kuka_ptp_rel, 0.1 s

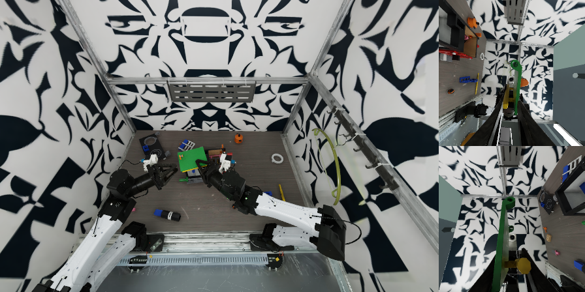R joints 60 66 45 20 14 90, 234 27 329, 69 73 -3, -1 -3 -100, 30. L joints -14 37 32 5 45 -92, 216 127 326, 52 -86 0, 3 2 100, 27. Camera -129 -46 891, 63 -2 -77, -1 -100 1

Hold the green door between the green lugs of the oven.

R: GRIP(0.0)
L: PTP_REL {A1 -0.02, A2 -0.15, A3 -0.35, A4 0.49, A5 0.00, A6 -0.24}
L: GRIP(27.6)
